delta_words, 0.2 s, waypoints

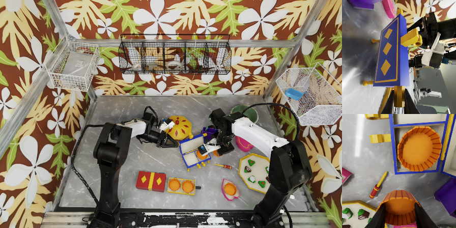R 228 796 410, -1 100 0, -34 0 94, 38. L 23 788 438, 94 21 -27, 13 -95 -28, 14. Camera 888, 0 78 63, 100 0 0

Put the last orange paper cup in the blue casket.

R left 107 up 6 near 22 tipnear 1 ccw 3 tipright 1 open 8 L right 0 tipaway 0 close 14
